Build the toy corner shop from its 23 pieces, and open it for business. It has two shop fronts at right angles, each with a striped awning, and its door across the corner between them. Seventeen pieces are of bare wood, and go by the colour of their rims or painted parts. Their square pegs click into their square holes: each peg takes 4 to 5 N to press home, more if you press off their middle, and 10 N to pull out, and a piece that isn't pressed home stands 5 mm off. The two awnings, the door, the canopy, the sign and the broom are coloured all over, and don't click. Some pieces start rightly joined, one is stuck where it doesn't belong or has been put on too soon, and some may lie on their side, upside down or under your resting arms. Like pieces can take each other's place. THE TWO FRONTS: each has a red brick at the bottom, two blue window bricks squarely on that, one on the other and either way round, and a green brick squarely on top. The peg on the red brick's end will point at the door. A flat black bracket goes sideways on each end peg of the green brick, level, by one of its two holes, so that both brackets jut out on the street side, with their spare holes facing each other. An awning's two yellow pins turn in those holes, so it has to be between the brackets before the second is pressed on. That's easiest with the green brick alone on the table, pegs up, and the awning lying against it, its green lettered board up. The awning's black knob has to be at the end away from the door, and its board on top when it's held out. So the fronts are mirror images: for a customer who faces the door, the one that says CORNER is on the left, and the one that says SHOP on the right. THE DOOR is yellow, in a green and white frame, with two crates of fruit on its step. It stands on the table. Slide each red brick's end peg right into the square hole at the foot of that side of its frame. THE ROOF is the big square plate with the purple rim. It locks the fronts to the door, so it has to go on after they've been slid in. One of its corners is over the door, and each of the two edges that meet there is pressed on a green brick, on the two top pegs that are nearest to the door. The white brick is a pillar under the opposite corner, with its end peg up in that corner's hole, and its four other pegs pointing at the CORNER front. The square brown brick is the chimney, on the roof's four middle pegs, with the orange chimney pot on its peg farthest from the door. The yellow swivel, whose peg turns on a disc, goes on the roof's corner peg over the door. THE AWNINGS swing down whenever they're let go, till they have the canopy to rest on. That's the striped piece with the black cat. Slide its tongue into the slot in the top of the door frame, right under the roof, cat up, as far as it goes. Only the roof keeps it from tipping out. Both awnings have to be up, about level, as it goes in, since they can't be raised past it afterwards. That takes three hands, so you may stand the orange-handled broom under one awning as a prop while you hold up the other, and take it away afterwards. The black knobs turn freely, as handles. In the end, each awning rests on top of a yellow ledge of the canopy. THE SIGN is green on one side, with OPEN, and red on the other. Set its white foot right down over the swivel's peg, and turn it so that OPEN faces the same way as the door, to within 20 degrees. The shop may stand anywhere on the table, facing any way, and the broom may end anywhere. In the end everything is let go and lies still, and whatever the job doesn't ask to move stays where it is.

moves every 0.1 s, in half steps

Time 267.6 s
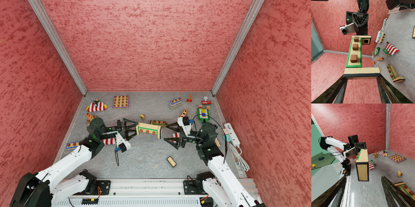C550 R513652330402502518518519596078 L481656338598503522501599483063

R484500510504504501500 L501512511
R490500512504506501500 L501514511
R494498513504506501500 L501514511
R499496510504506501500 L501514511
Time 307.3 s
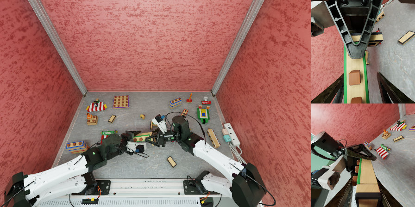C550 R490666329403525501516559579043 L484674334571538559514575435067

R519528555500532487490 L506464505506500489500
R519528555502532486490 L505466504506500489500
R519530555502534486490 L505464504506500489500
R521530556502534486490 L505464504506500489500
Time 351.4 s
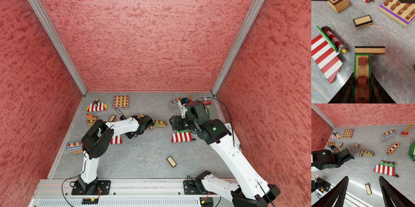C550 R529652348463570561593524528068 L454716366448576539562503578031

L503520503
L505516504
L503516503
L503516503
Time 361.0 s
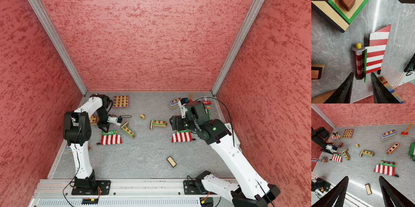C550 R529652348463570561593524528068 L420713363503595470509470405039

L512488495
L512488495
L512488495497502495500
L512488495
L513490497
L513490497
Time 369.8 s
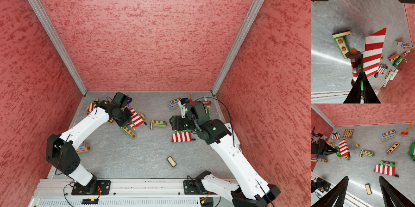C550 R529652348463570561593524528068 L465685365528591529570460559004

L535560542503468487498
L534560541505470488498
L525540539509476489498
L516534537512480492498
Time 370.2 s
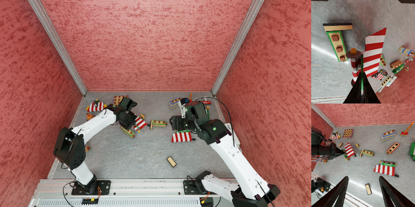C550 R529652348463570561593524528068 L469697367528593526561462569004

L509526533514484493498
L506528531514488493498
L504528529512492495498
L503520528514492496498
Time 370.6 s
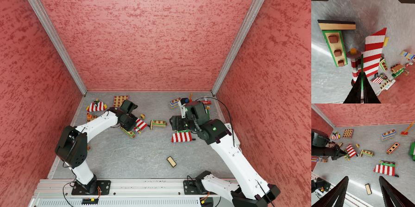C550 R529652348463570561593524528068 L469703367527593526557462573004

L503512528514494496498
L500506526515496497498
L497506526515498497498
L494508523514498499498
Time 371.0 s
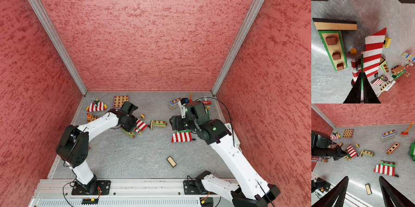C550 R529652348463570561593524528068 L470706368528592527557462573004

L494508523514498499498
L492504525514498499498
L494500526514498499498
L494496526514498499498
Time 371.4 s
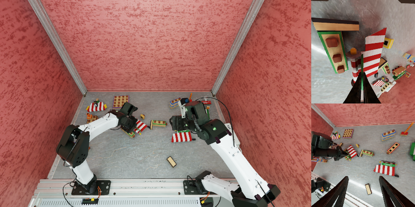C550 R529652348463570561593524528068 L469707368528592527556462573004

L495494525514498499498
L496494523513498497498
L495494522513498497498
L495494522513498497498
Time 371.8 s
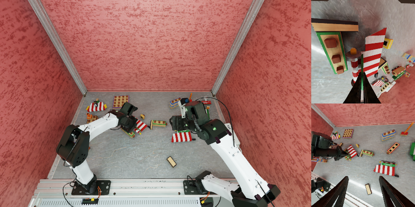C550 R529652348463570561593524528068 L469707368528592527556461573004

L495494522513498497498
L496494520513498497498
L498492522513500497498
L496492520511500499498
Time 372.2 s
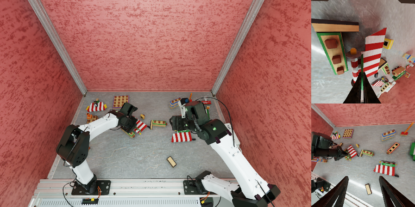C550 R529652348463570561593524528068 L469708368528592527556461573004

L498490522513500497498
L498490522513500497498
L498492522513500497498
L489504522514498499498
L482512522514496499498
L479516522513496500498
L481512523514496499498
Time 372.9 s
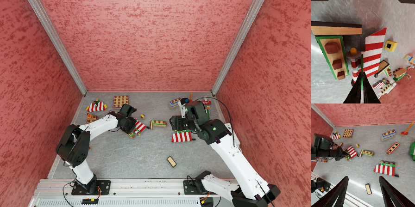C550 R529652348463570561593524528068 L467711368528592528555461574004

L484510526514498499498
L485508524514498499498
L490506525513500500498
L492506525513500500498
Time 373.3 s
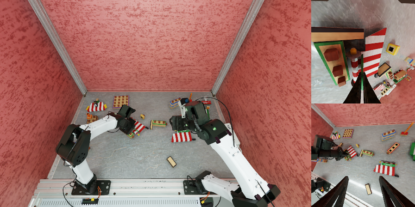C550 R529652348463570561593524528068 L466713368527592528554461575004

L492508525513500500498
L490508525514500499498
L491504524514500499498
L491502521513500500498
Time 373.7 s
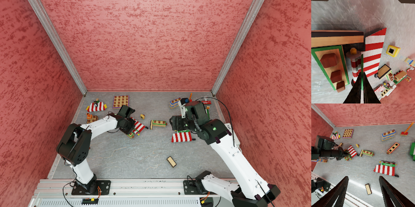C550 R529652348463570561593524528068 L465714369528591530554460574004

L493502518510502501498
L493500515510502501498
L493500515510500501498
L493500515510500501498
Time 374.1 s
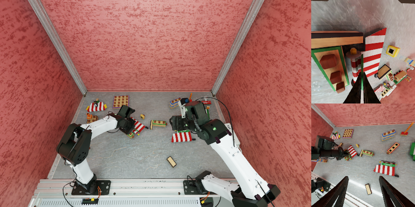C550 R529652348463570561593524528068 L465714370528591530554459574004

L493500515510500501498
L493500515510500501498
L493500515510500501498
L493500515510500501498
L493500515510500501498
L493500515510500501498
L494498513507500501498
L495498509
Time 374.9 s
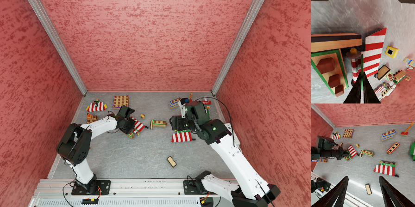C550 R529652348463570561593524528068 L465715371528590532554457572004

L495498506
L498496506
L498496506
L498496506
L498496506
L498496506
L498496506
L499496504
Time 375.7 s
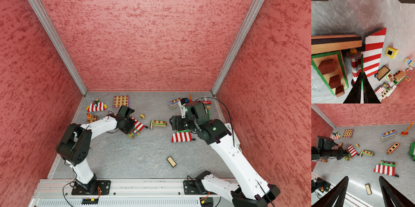C550 R529652348463570561593524528068 L465715371528590533554457572004

L499498504
L500496503
hold
L502496501
hold
hold
L502496501
L502496501
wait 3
L500496497
L500496497
L498496496
L498496496
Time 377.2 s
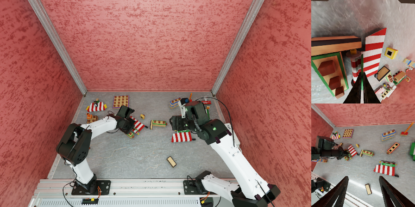C550 R529652348463570561593524528068 L464715371527590533554457572004

L498494493
L498494493
L496494492
L496494492
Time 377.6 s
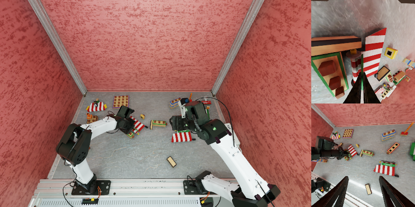C550 R529652348463570561593524528068 L464715371528590534554456572004

L495494491
L495494491
L495494491
L496494492
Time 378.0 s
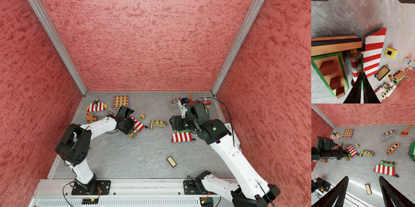C550 R529652348463570561593524528068 L464715371528590534555456571004

L496494492
L496494492
L498494493
L497494495
L497494495
L497494495
L497494495
L497494495
L497494495
L498494496
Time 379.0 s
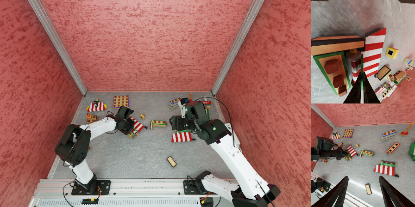C550 R529652348463570561593524528068 L464715370527590533555457572004

L501494498
L503496500
L502496501
L503496503
L503496503
L503496503
L503496503
L503496503
L503496503
L503496503
L502498504501498498498
L501502506
L499504507501496498498
L499506507
L499506507
L499506507
L499506507
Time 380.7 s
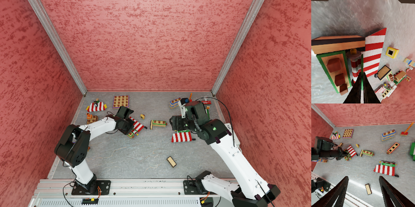C550 R529652348463570561593524528068 L463715370527590533554457572004

L499508507
L499508507
L499508504
L499510502
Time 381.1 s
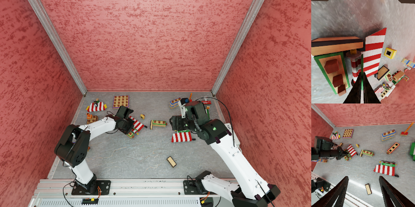C550 R529652348463570561593524528068 L463714371528590535553456572004

L500510500
L500510500
L498510499
L498510499
L498510499
L498510499
L498508499
L497506497
L496504499
L496502499
L497502497
L497502497
L498502496
L498502496
L498504496
L497502497
L497502497
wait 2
L500504497
L498504499
L497506497
L497508497
L494506501
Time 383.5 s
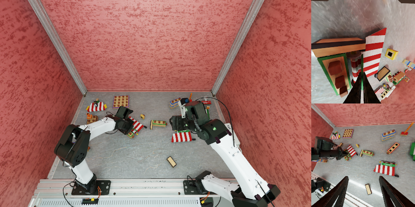C550 R529652348463570561593524528068 L463715370527590534553456573004

L495504503
L493504505
L493504505
L496504505
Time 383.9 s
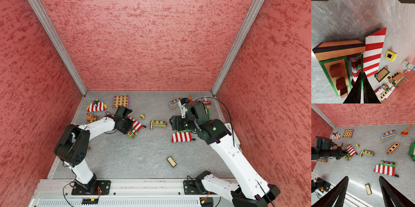C550 R529652348463570561593524528068 L461715371527590535552456573004

L496504505
L496504505
L496504505
L499504504
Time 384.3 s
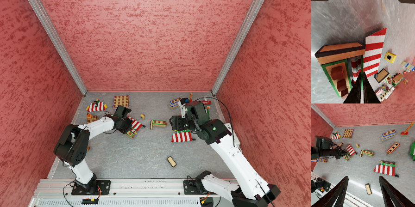C550 R529652348463570561593524528068 L460715372526590535551456574004

L503504503
L504504501
L506504502
L506504502
L506504502
L506504502
L506504502
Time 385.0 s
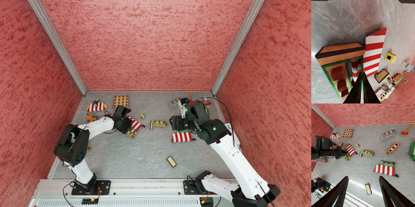C550 R529652348463570561593524528068 L460715372527590535552456573004

L504504501
L503502503
L502502501
hold
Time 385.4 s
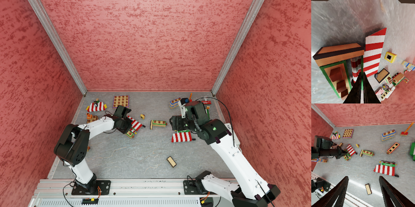C550 R529652348463570561593524528068 L460715372527590535553456573004

hold
L503502500
hold
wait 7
L501502498499500502520
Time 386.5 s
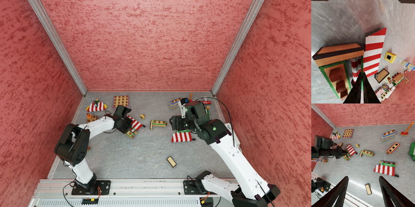C550 R529652348463570561593524528068 L460715372527590535553456573006

L501502498499500502520
L501502498499500502515
hold
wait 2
R500518497492506504500 L489472488
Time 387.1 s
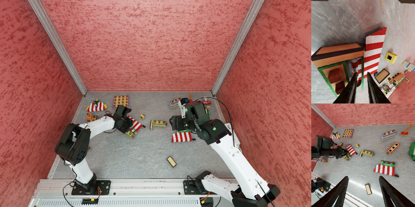C550 R529652348463570561593524528068 L460716372527590534553457573022

R499536494482510506500 L481444479
R498558490470516508507 L482416475507508504500
R497574487460520511507 L487390478516516506500
R497564487465516510500 L489406488517516504500
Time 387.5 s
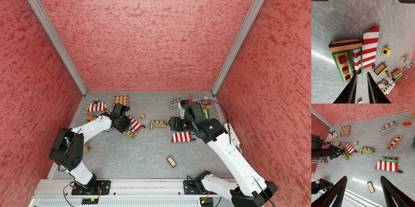C550 R528658347465576555594530519075 L459706370527590535556456570022

R501568480461518509500 L495424491518522510500
R500568474460522511500 L498440490518530515500
R500578472454526511507 L504436493523536519500
R503586469450528510507 L507424498530540520500
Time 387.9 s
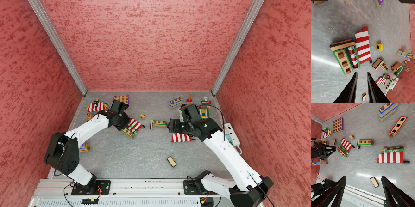C550 R528668345466583545593536503080 L459698369527589537567455558022

R504582464450530510506 L511418499533542520500
R505578463450530510500 L511420499535544521500
R506574458450532507505 L510424498535542521500
R507572457450534507500 L508426496536542522500
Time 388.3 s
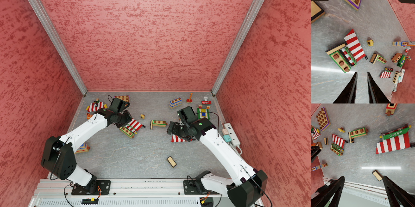C550 R529678341468590531590539482086 L462689369529586543581454536022

R507570454448534506505 L508424494536542522500
R508568450449534505500 L508422496538542524500
R509566448449536502500 L508424496538540524500
R509564445449536502500 L509428495538538524500
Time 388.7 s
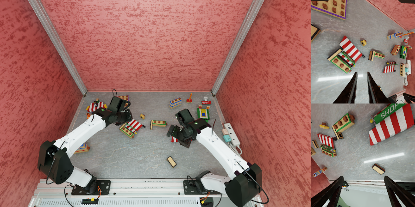C550 R530688336470594517585535460090 L464681369530582549591460512022

R510562444449536502500 L505442494535534521500
R512560442449538499500 L505452494533532520500
R513558441450538497500 L500476497525522513500
R513554438449538496500 L500500500521514509500
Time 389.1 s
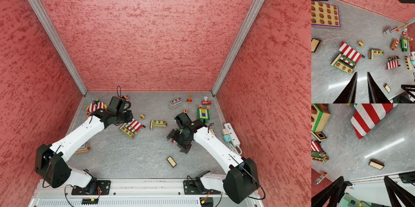C550 R530696330471596503576525440090 L465678368531580552594467495022

R513554435450538495500 L497506500515508504500
R511552436450538495500 L499498502514504502500
R509538448460528495500 L501480506514502499500
R507534454467522496500 L502478507515500497500
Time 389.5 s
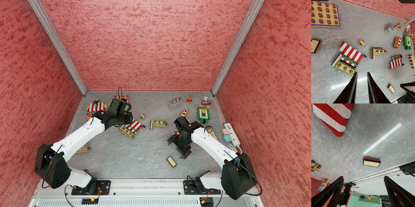C550 R531703324471595490566512426090 L465681367530580552595469493022

R506530458473518495500 L502478504513500497500
R506532458474516494500 L500480503513500497500
R502530463477514496500 L502480501511500499500
R502526470483510496500 L502480501511500499500
